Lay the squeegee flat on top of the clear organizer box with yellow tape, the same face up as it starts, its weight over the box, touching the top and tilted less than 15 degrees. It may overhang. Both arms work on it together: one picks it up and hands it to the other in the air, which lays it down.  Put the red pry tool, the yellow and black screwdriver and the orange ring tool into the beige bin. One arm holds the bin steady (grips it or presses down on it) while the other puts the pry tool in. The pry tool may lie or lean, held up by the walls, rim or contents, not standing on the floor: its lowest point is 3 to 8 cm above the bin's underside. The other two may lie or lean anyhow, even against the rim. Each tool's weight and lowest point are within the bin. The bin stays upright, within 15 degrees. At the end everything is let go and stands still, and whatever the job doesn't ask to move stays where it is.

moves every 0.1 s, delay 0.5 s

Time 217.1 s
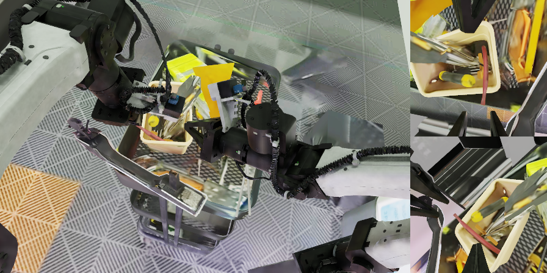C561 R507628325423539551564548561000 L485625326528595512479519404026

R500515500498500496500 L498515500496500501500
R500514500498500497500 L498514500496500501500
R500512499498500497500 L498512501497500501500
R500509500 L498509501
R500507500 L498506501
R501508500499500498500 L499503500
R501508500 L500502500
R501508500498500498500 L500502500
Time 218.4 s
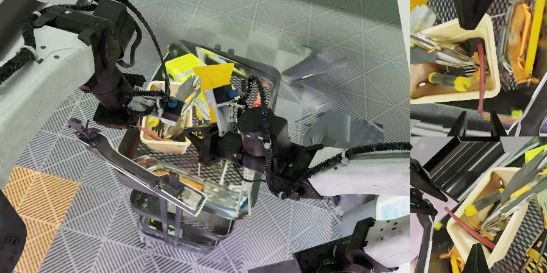C561 R507634324425543549566547559000 L484630326528596507479514403026

R500503500
R500503500
R500503500
R500503500
R500503500
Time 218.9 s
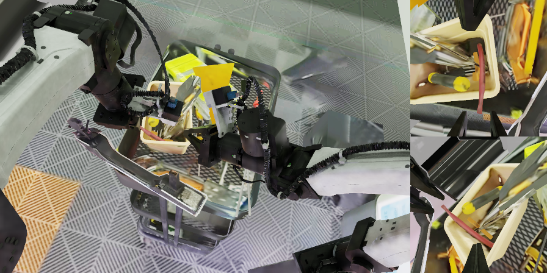C561 R507635324425544549566547559000 L484631326527596507479513403026

R500503500
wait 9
R500502500 L499503500499500500500
R500503500 L500507500498500500500
R500504500 L500509500497500501500
R500504499 L500510500
R500504499499499498500 L500506501
R501504499 L500503501499500500500
R501504499 L500504501
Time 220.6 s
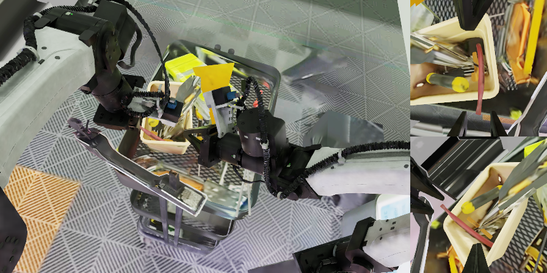C561 R507635324425545549566547559000 L484631325527596506479513403026

R500503498 L500505500498500500500
R500504498 L500504500
R500504499 L500502500
R501504499
R501503499 L500499501500500500474
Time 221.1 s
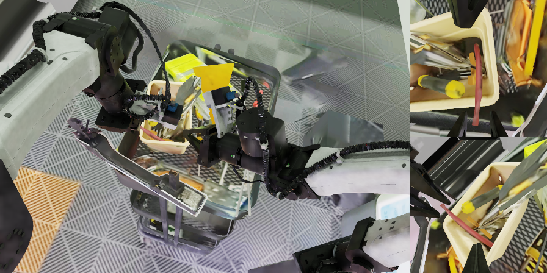C561 R507636324425544549566547559000 L484635325527596503479509403026

R500504498 L500499501500500500474
R500504498 L500499500500500500491
R500503498 L499499500500500500492
R501503499 L499499500500500500492
R501503499 L499499500500500500492
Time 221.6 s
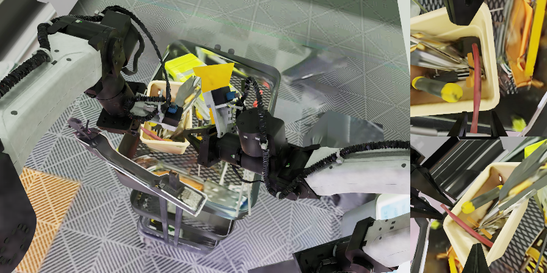C561 R507636324425544549566547559000 L484637326526596502478508403009

R501503499
R500503498
R500503498
R501503498
R501503499
R501503499
R501504499
R501504498
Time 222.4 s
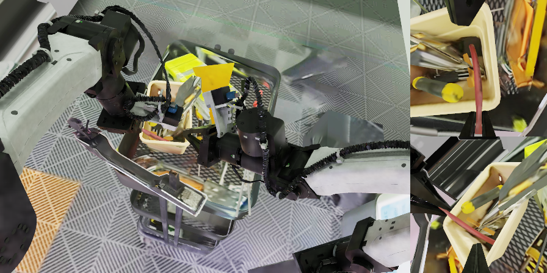C561 R507636324425545549566547559000 L484637326526596502478508403009

R501503499
R501504499
R501504498
R501503499
R501504499
R501503499
R501504499
R501504498
R501503498
R501504499
R501504499
R501503499
R501503498
R501503499
R501503499
R501504498
R501504498
R501503499 L497492499
R501504499 L494485499
R501504499 L492478499
R501504499 L491475498
R501503498 L490473497
R501503499 L487471496
R501503499 L484469495
R501503499 L483468494
L483471492499498498492
R498495500 L484473490500496496492
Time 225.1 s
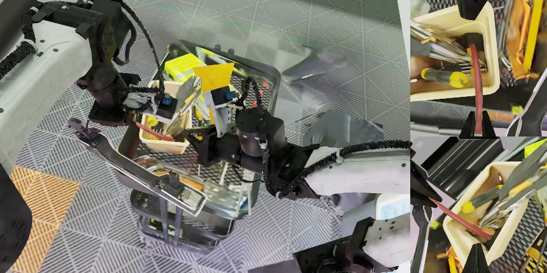C561 R507636324425545549566547559000 L481631327527596503479509403009

R497491501503500503500 L487476488498489493492
R497490501503500503500 L491470489500484491492
R497490502503500503500 L499470490502479490492
R497490502503500503500 L504473491504475491492
R497490502503500503500 L510482494505473491492
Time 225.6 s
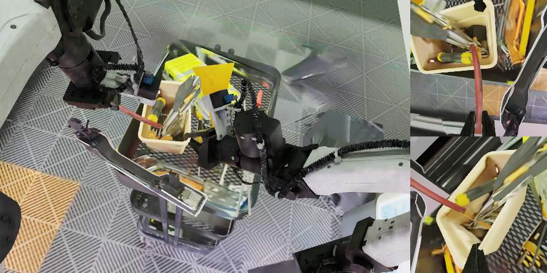C561 R508639324427549548568546557000 L472620327527596505482510402009

R497490502503500503500 L513488502507472492492
R497490502503500503500 L514491507508471492492
R497490502503500503500 L515490511510470492492
R498490502503500503500 L516489512511470493492
R498490502503500503500 L515488513512470494492
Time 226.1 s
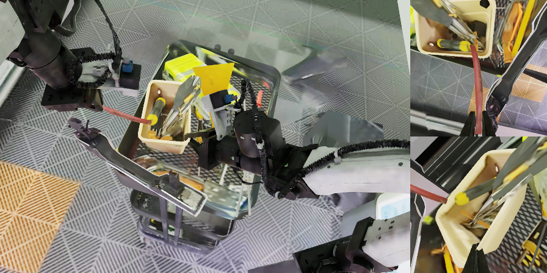C561 R508639324427549548568546557000 L468615323531595508502508400009

R498490502502500503500 L513488515512469495492
R498490502502500503500 L512490516512469496492
R498490502502500503500 L515493518513468496492
R497490502502500503500 L517495519513468497492
R497490502502500503500 L518495520514468497492
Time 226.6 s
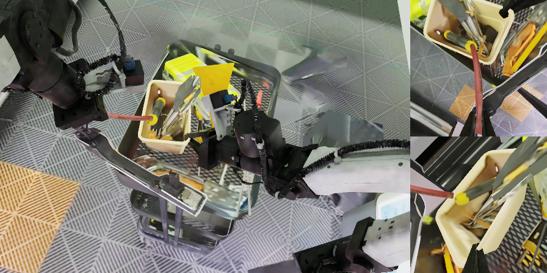C561 R508639324427549548568546557000 L470617320532593518535507406009

R497491502502500503500 L518494522514467497492
R498491502502500503500 L512491520513474497492
R498490502502500503500 L511490519513476496492
R497490502502500503500 L510490518513477497492
R497490502502500503500 L510492517513478497492
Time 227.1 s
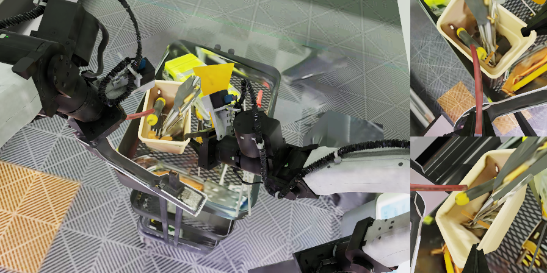C561 R508639324427549548568546557000 L476621321524592531563509423009

R497491502502500503500 L510489515512483497492
R498491502502500503500 L507490516512484497492
R498491502502500503500 L506490516512485498492
R497490502502500503500 L509493515511485498492
R497490502502500503500 L509494514511484498492
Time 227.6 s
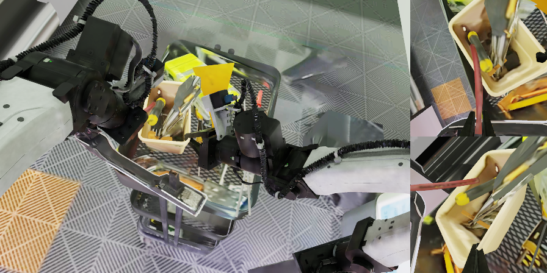C561 R508639324427549548568546557000 L481624323515591540580512442009

R497490502502500503500 L509496515510484498492
R498490502502500503500 L507498514509487499492
R497491502502500503500 L504498513509490499492
R497491502502500503500 L502496513508492499492
R497491502502500503500 L501495512508493499492
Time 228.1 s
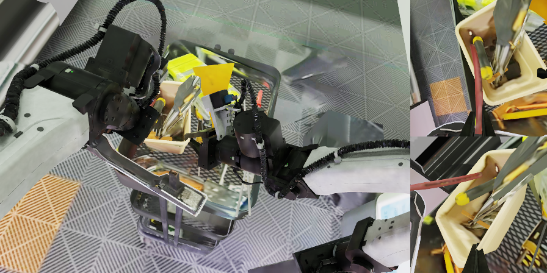C561 R508639324427549548568546557000 L484624324510589545588513454009

R498491502502500503500 L501494512508494500492
R498491502502500503500 L501494512508494500492
R498492501502500503500 L500494512508494500492
R498492501502499502500 L500494512508494500492
R498493501 L500494512508495500492
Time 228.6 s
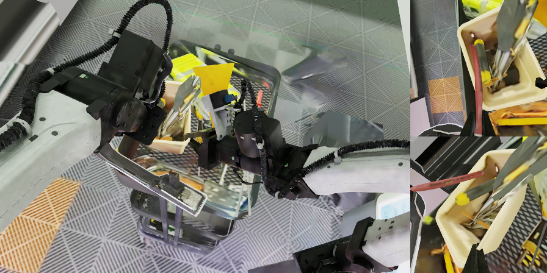C561 R508639324427549548568546557000 L485625325507588547591513461009

R499494501 L501494512508495500492
R498494500 L501494512508495500492
R498494500 L501494512508495500492
R498494500 L501494512508495500492
R498494500 L501494512508495500492
